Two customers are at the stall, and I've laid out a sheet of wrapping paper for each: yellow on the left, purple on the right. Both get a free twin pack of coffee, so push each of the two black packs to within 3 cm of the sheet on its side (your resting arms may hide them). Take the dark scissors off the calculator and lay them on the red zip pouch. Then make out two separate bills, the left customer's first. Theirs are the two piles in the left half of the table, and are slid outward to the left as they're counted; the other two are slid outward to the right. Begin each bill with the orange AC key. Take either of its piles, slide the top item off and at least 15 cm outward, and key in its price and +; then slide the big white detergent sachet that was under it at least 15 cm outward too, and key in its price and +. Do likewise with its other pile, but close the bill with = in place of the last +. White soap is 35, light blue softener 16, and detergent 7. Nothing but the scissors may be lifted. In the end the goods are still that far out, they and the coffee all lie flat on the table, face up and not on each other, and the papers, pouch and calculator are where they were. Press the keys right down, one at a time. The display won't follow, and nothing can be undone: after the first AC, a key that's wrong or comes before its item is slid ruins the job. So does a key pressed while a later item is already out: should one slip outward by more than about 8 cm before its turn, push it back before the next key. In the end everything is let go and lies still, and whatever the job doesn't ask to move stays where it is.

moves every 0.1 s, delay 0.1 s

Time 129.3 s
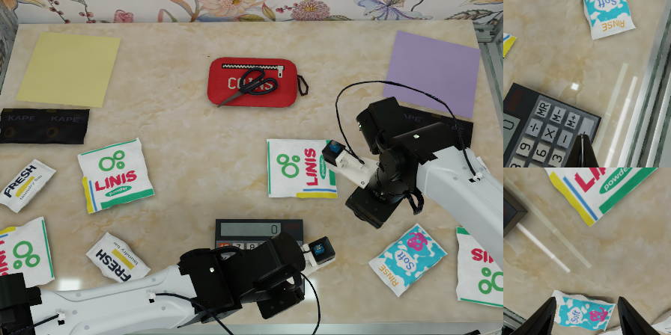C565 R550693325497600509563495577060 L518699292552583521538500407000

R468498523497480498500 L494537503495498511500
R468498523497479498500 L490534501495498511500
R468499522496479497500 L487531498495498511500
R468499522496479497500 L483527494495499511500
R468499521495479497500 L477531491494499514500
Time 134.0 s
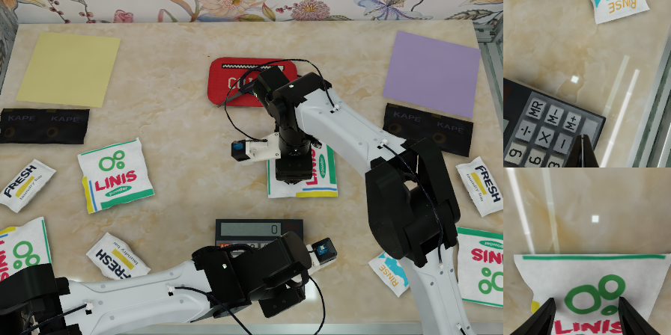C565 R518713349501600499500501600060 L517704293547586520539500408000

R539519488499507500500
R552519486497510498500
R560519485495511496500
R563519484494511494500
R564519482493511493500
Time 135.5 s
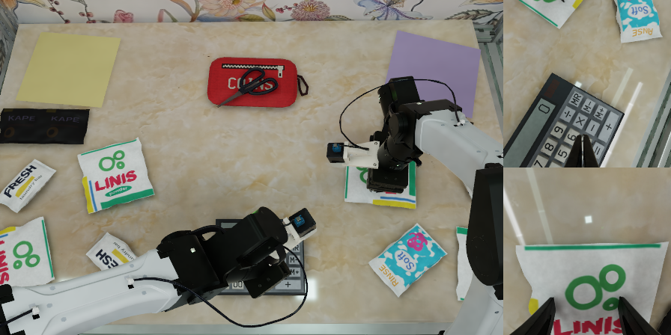C565 R561712345492599507514494599060 L509694302549582528551499414000

R523482478490501492500 L462502521502489499500
R519472479491502493500 L467499520503491497500
R514471485494501495500 L477496514504494497500
R509466496502501497500 L488500506502498498500
R506464503507501499500 L496504501501500500500
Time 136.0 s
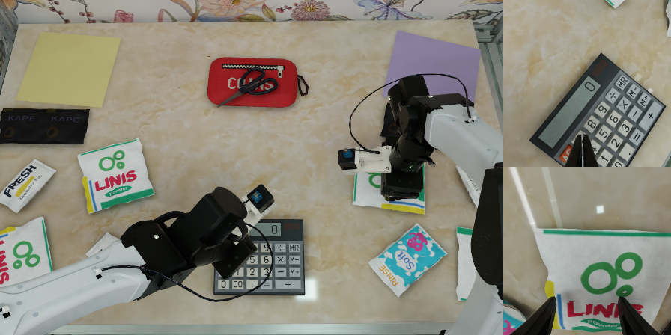C565 R567709339499600496514504599060 L496696310544582535563499422000

R505463506510501499500 L497508498
R504466508511501500500 L497511497500501502500
R504471509510501500500 L496513496499501503500
R504474508509501500500 L496513496499501503500
R504475508508501500500 L496511496499501503500
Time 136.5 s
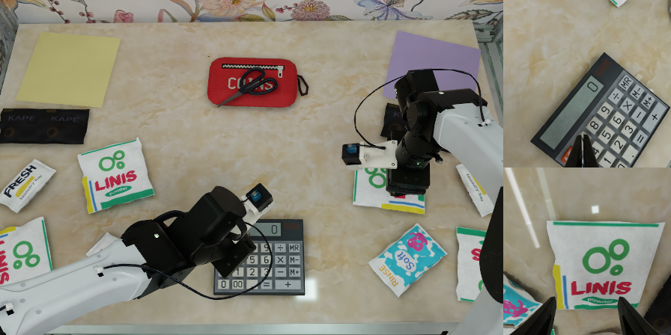C565 R567702339499600501514499599060 L496697311544583535563499423000

R504475508509501500500 L496510496
R504474508509501500500 L496511496
R504475509509501500500 L496510496499501502500
R504478508508501500500 L497509497
R504481507507501500500 L497507497
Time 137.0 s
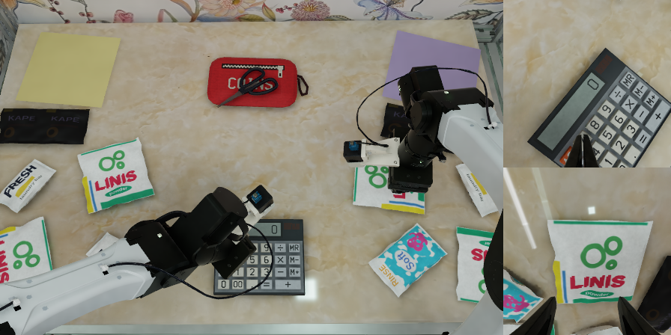C565 R567699339499600504514496599060 L496699310543584534563499423000

R504482507507502500500 L497506497
R504482507507502500500 L497504497
R504483507506502500500 L497504497
R504485507506501500500 L497504497
R503491505504501499500 L498503498
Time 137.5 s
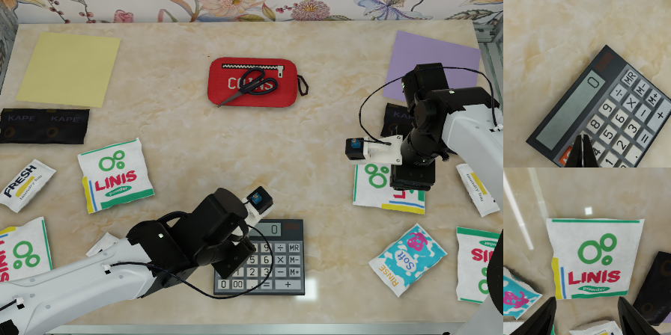C565 R567696340498600508515492599060 L495700310542584534563500423000

R502497503
hold
hold
hold
R499501502
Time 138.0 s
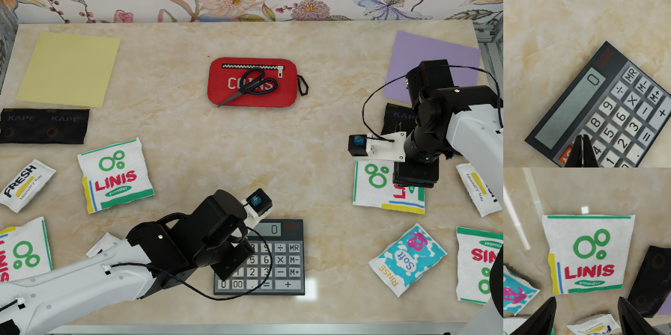C565 R568694341499599510515490598060 L495701310542584534563500422000

hold
hold
hold
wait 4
R500487499 L497513498498500504500
R500474499 L494526497495500507500
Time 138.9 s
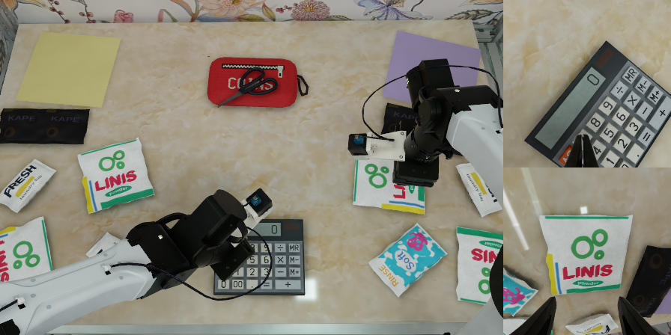C565 R568694342499599511515489598060 L495701310542584534563500422000

R500476498 L489536492492500510500
R500486494 L484541488490500512500
R501498489496500500500 L480536485490500512500
R501500490496500500500 L478532483490500512500
R501499492 L481526485492500510500
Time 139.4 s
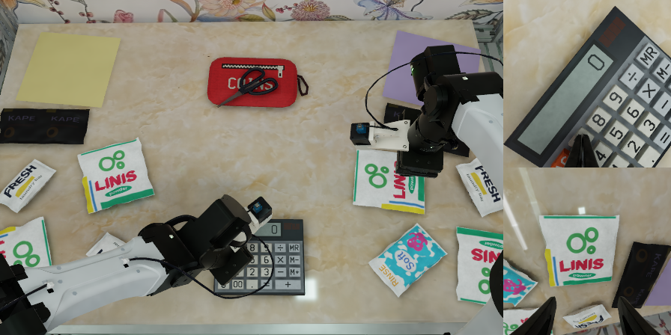C565 R568688343499599512515488598060 L493709308535589529563500422000

R500499493 L484521488493500509500
R500499495 L491509493496500505500
R500499497 L498497499500500501500
R500498498 L504487504503500497500
L506472505506500493500
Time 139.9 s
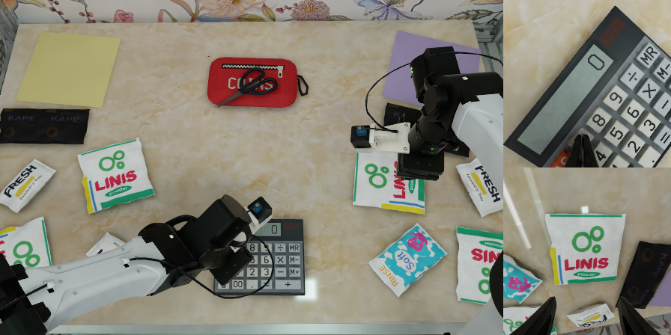C565 R568688342499600510515490598060 L493709308536589529563500422000

L508459506508500490500
L508453507509500489500
L513470495506504493500
L518487484502507497500
L523498476500510500500
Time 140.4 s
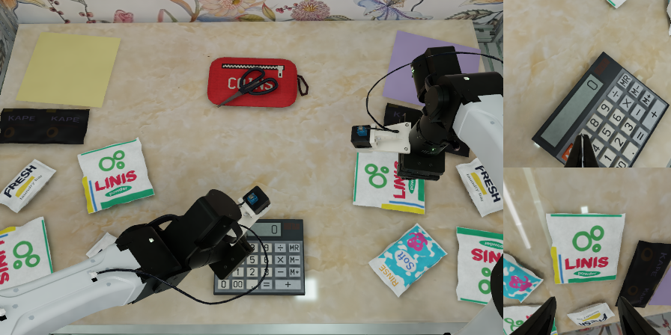C565 R568687341499599510515490598060 L496697309546581536562500421000

L525500473500511501500
L525500474499510501500
L526501475499510501500
L527500476499509501500
L528500475499509501500
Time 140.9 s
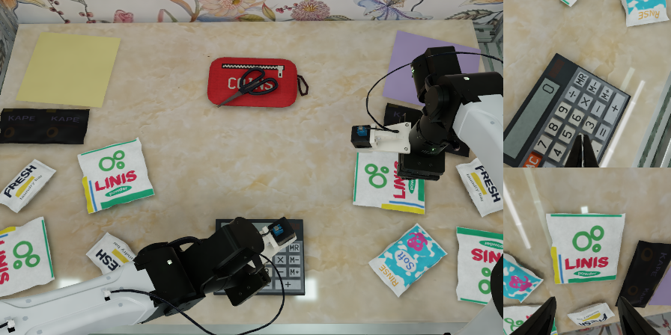C565 R568687341499599510515490598060 L505697298551582528548500413000

L518511483498506504500
L508523492496502507500
L497534501495499510500
L493538505494498512500
L489535502494498512500
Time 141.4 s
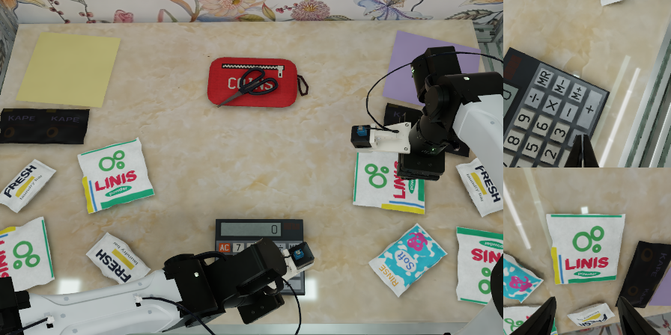C565 R568687341499599510515490598060 L508705291546587521541500409000

L485532499494499512500
L482527494494500512500
L476531490493500514500
L479526492494500512500
L483522494495500510500
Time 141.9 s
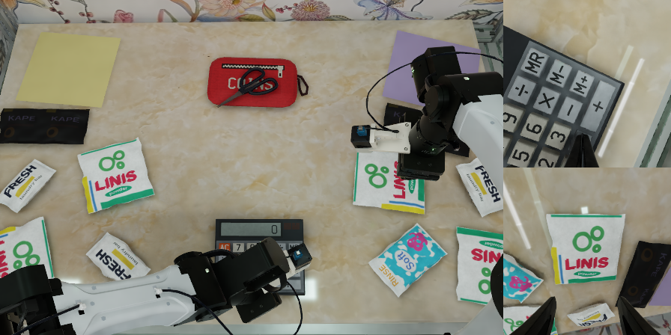C565 R568687341499599510515490598060 L506711292540590519542500409000

L491509497497500505500
L499497501499499501500
L506487504501500497500
L509473506503500493500
L511458507505500489500
L513450507506500486500
L507450510503497492500
L501457513500494500500
L498470511498494503500
